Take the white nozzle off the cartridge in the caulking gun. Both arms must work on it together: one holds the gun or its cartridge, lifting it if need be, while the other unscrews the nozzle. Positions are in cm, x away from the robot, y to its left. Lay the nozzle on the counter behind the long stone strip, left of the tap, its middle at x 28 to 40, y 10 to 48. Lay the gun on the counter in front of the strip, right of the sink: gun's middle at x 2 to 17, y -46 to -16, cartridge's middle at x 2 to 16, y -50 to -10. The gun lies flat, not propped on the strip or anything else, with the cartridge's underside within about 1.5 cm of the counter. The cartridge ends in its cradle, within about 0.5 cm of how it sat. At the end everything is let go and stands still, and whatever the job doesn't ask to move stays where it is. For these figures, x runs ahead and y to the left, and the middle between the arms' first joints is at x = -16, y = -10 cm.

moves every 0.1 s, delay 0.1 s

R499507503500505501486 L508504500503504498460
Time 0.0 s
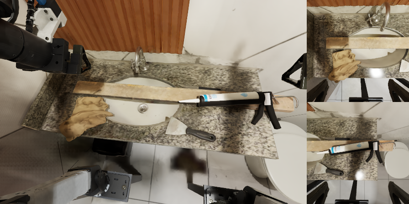C563 R575573296505587549599502487093 L440575315504589545599501488093

R498513505499510503486 L516508500505509496460
R496525510499519505492 L531513499510517492462
R496531514500527506500 L543513500516525489483
R496538518500535507500 L556514502521532485491
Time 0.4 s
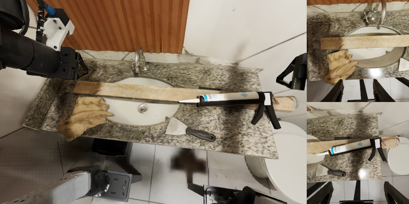C563 R574579297505589545597506478080 L444580314511588546598498481043

R498540522501541508500 L564513506525536483500
R500541525502545508500 L569512509527539481500
R501544526502548508500 L570510510529541480500
R501547527501549508500 L570508509530541480500
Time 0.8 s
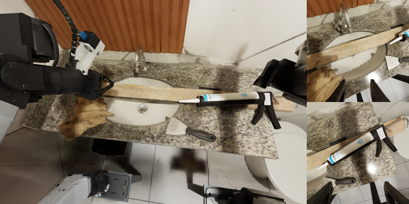C563 R570594302511592538584512446080 L461591312540577550586488450039

R500547526501549508500 L571505508532541479500
R499546526502549508500 L572502506532541478500
R499547524501548508500 L571500505533541478500
R498544521501545507500 L565499505532539479500
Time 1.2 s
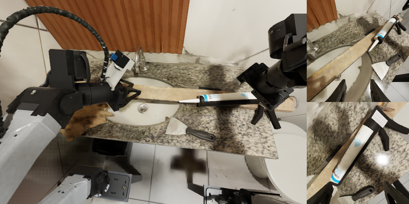C563 R568610310517595528551515416080 L481602312571557542558487420039

R498542519501543506500 L560498503531537479500
R499534514501535504500 L548492502528530482500
R500527511500529503500 L539488500525525484500
R502515505500519501500 L525483498520517488500
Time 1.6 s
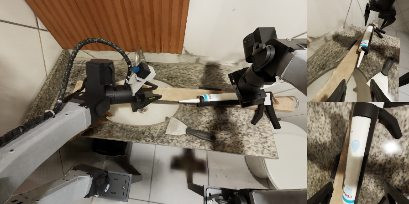C563 R567623316518596520515517403079 L497609314589537525529496404039

R502507501500512499500 L514483497514511491500
R502501499500506498500 L507487496509507494500
R502500498499504498500 L504491495506506496500
R502500497499502497500 L503495495503505498500
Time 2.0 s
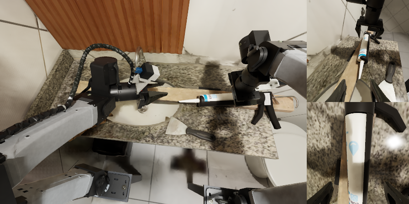C563 R567626318518597519503518402079 L501605314594527522521507402039

R502500497498501497500 L503498495502504498500
R502500497498501497500 L502499496501503499500
R502500497 L501500497
R502500498 L501501498
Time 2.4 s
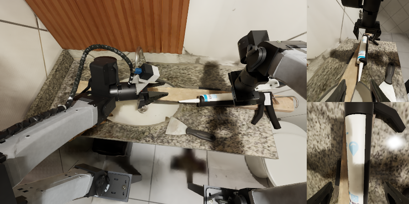C563 R567626318520596518502519402079 L502604314595525519518509402039

hold
hold
hold
hold
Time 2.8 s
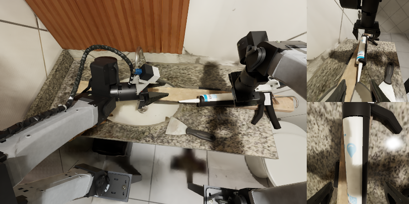C563 R568626317521596517501517401079 L502604313595525518517509402039

R499499502
R499499502
hold
hold
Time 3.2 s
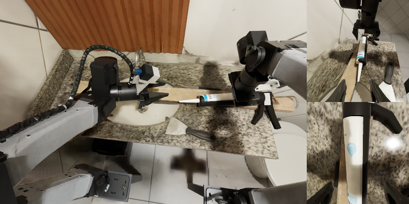C563 R567626317521596517502517401079 L502604313595525518517509402039

hold
R502513503
R504526506499500500500
R505536507
R507541505497500500500
R506532503
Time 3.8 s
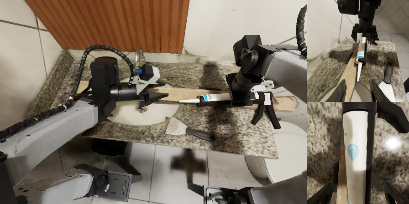C563 R568633319521596515502515401079 L502605313595525518517509402039

R506523504
R505513501
R504509499
R503508496
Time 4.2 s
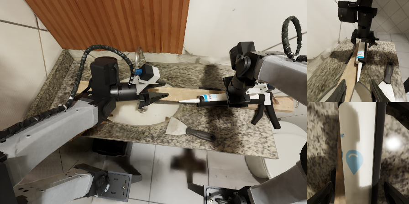C563 R568638321521596515501516401079 L502605313595525518517509402039

R503508495
R503508494
R503508493
R502506494
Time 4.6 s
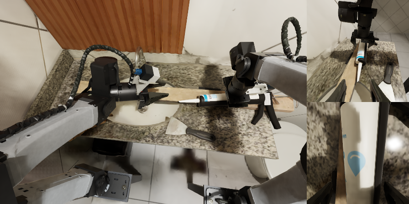C563 R569639321522596516501516401079 L502605313595525518517509402039

R501503497
hold
hold
hold
